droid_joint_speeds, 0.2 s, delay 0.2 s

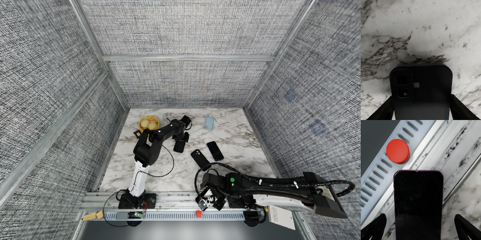R joints 75 67 31 -38 -13 -49, 18 -88 34, -15 31 -94, 81 58 6, 93. L joints -34 126 95 -48 -3 -19, 388 56 22, 19 -7 -98, -26 -97 1, 74. Camera -60 64 795, 64 0 -77, -1 -100 0

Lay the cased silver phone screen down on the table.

[0.00, 0.06, -0.01, 0.00, -0.01, -0.03, 0.00, 0.00, 0.02, 0.00, 0.00, 0.00, -0.01, 0.45]
